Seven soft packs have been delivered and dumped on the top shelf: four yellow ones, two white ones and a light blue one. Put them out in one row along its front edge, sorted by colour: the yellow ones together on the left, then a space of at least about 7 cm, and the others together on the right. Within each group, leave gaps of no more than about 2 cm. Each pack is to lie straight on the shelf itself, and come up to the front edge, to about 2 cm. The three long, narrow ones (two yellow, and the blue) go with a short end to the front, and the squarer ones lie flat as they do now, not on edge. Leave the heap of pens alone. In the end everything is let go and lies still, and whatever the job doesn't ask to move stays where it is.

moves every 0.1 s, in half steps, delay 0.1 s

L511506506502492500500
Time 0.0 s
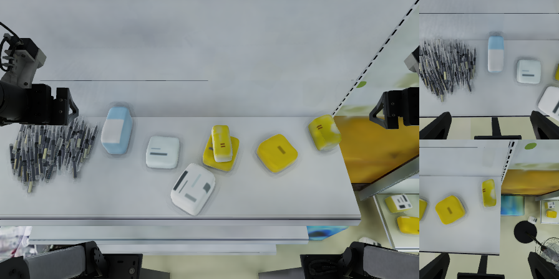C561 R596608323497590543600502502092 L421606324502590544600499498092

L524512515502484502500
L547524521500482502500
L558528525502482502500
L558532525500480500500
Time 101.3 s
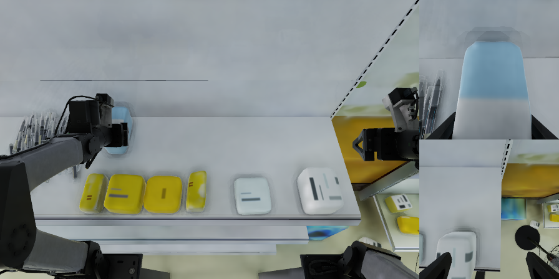C561 R598632320498587549600502501088 L428668352500578563600501498053

L499496504502500500460
L499496504502500500460
L499496504502500500460
L501496504502500500460
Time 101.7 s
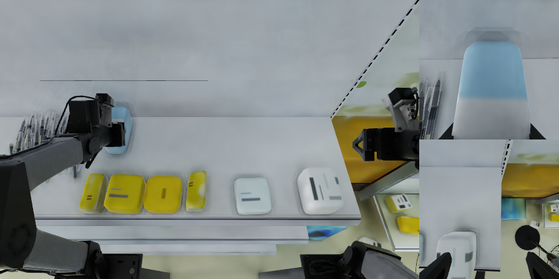C561 R598632320498587549600502501088 L428668352500578563600502498052

L505478493498498500490
L512460482494494501490
L532434469494490499490
L552408463494488499490
L572392462502488498490
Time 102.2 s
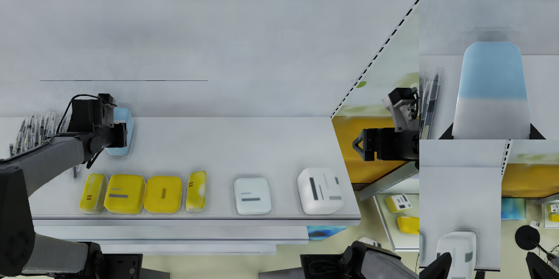C561 R598632320498587549600502501088 L433664349499580560600502499052

L580388464504486499490
L579414460504484499490
L568436460500482500490
L556450462500482500490
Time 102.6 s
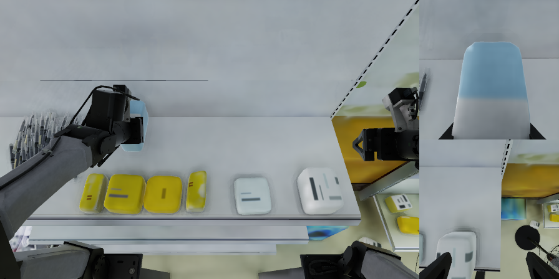C561 R598632320498587549600502501088 L447653346500578563600501499052

L553454465502482500490
L557454468504484501490
L562454471506486501490
L564456471506486501490
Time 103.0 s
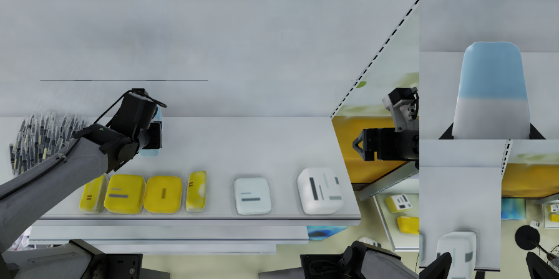C561 R598632320498587549600502501088 L460650340499579562600502500052

L562462471506486501490
L560472471504486503490
L533478478502486502490
L532478480504486503490
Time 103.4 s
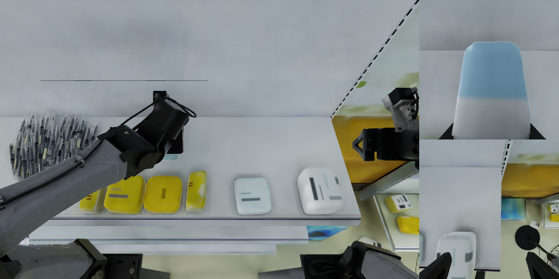C561 R598632320498587549600502501088 L476647335500577564600500499052

L541478477504486503490
L560476471506490503490
L543478477504492503490
L537478478504490503490
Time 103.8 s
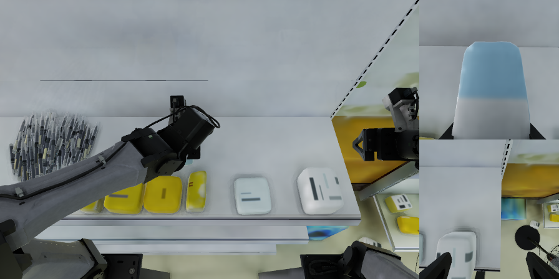C561 R598632320498587549600502501088 L487646331501577564600499499052

L539480477503488505490
L556480472505490507490
L542482473505492507490
L533482476505490507490
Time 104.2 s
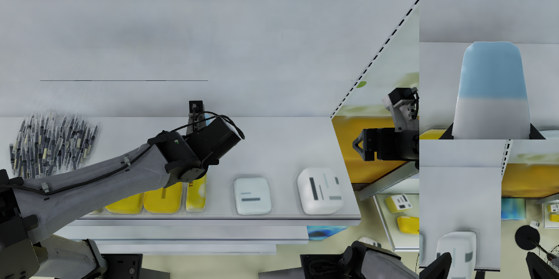C561 R598632320498587549600502501088 L498646327502576564600499499052

L533480476505488507490
L550480473505490507490
L535482476505492507490
L531484475504492509490
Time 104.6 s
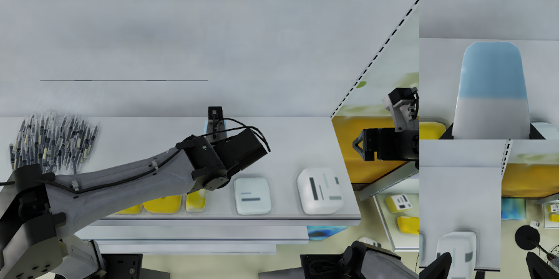C561 R598632320498587549600502501088 L509646323503576565600497499052

L531482477504490511490
L549480475506492511490
L533482476504494509490
L527486475506494511490
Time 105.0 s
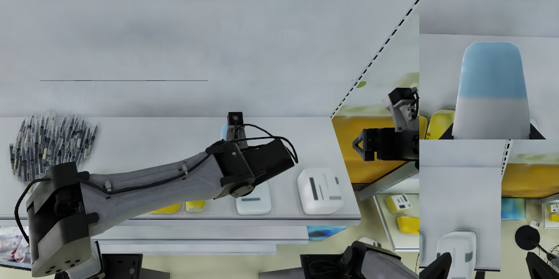C561 R598632320498587549600502501088 L520645319504576565600496499052

L529488477506492511490
L547488474506492511490
L531490477506494511490
L527494476506494511490
